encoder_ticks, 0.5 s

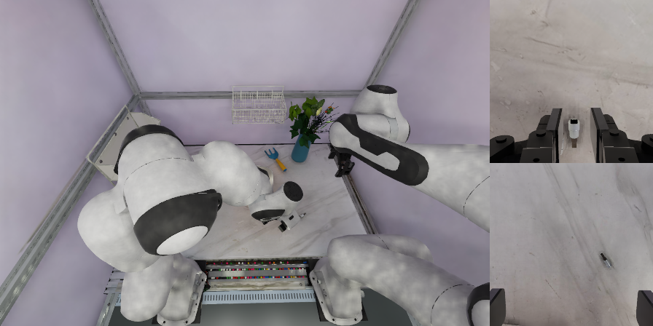R joints 1 -40 -1 -153 -1 113 46, 335 -308 319, 1 0 -100, -100 1 -1, 85. L joints -82 9 20 -148 17 154 20, 227 -64 67, 14 12 -98, -62 79 1, 20. Camera -117 53 893, 63 -1 -77, -1 -100 0
2057,1590,2036,309,2036,3335,2571,85,1118,2156,2280,363,2239,3800,2278,20

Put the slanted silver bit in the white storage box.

2057,1590,2036,309,2036,3335,2571,85,1109,2160,2290,359,2254,3809,2264,20
